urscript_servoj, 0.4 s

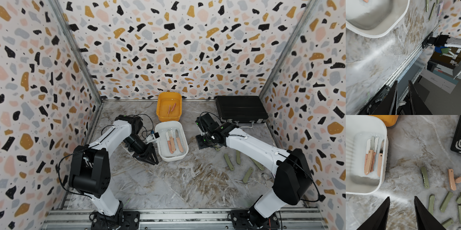R joints 37 94 74 -48 10 18, 320 -99 137, 41 9 -91, 29 -96 4, 48. L joints -13 97 73 -84 43 18, 204 140 153, -37 -62 -69, -25 -65 72, 22. Camera -126 67 871, 65 -1 -76, -1 -100 1
servoj([0.6515, 1.6420, 1.2976, -0.8386, 0.1741, 0.3137]) # right
rq_move(124) # right
servoj([-0.2199, 1.6912, 1.2744, -1.4726, 0.7577, 0.3102]) # left
rq_move(195) # left

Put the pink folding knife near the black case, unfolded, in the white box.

servoj([0.2403, 1.4297, 1.0230, -0.6562, -0.0393, -0.1703]) # right
rq_move(122) # right
servoj([-0.2319, 1.7101, 1.2931, -1.5041, 0.7936, 0.3223]) # left
